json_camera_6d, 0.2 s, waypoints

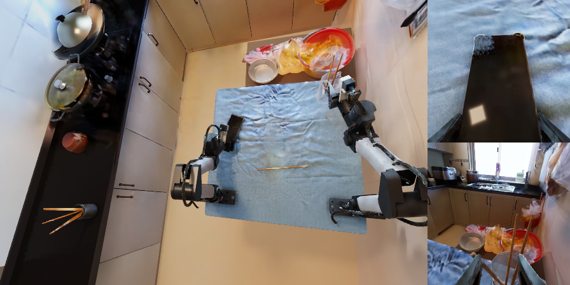R 473 -234 793, -20 -91 36, 91 -31 -29, 41. L 82 -34 1115, 51 -52 69, 86 33 -39, 81. Camera 1060, -29 -26 -92
{"right": {"position": [0.473, -0.234, 0.793], "rotation": [-0.374, -0.265, -0.889, 0.906, -0.310, -0.289], "gripper": 0.041}, "left": {"position": [0.082, -0.034, 1.115], "rotation": [0.024, -0.793, -0.609, 0.862, 0.325, -0.389], "gripper": 0.081}}

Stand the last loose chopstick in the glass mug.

{"right": {"position": [0.447, -0.204, 0.802], "rotation": [-0.484, -0.332, -0.810, 0.842, -0.429, -0.327], "gripper": 0.042}, "left": {"position": [0.070, -0.057, 1.077], "rotation": [0.010, -0.764, -0.645, 0.866, 0.330, -0.377], "gripper": 0.040}}
